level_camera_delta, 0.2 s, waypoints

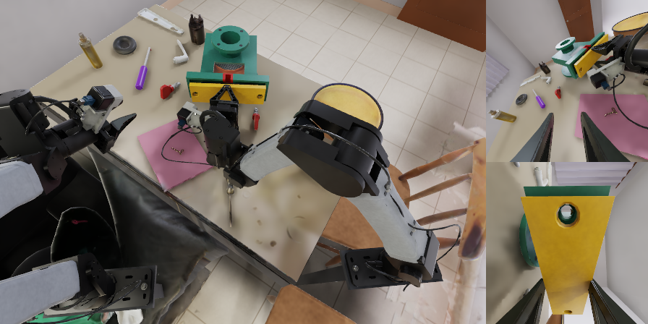R -22 507 456, 7 0 100, 0 -100 0, 60. L -240 443 354, 54 31 79, 68 40 -62, 39. Camera 605, 4 89 46, 100 -4 0

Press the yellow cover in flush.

R500504522501501499459 L501500500500500500501
